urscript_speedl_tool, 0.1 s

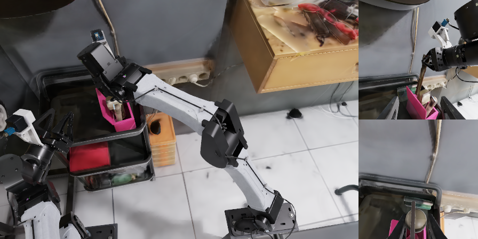R -202 597 560, -29 49 82, 94 -4 35, 29. L -298 586 369, 27 -11 96, 94 -20 -29, 57. Camera 848, 2 85 52, 100 -2 0

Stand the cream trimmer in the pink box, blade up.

speedl(in_tool([-0.051, -0.005, 0.021, 0.01, 0.03, 0.03]), a=5) # right
rq_move(255) # right
speedl(in_tool([0.000, 0.000, 0.000, 0.00, 0.00, 0.00]), a=5) # left
rq_move(100) # left
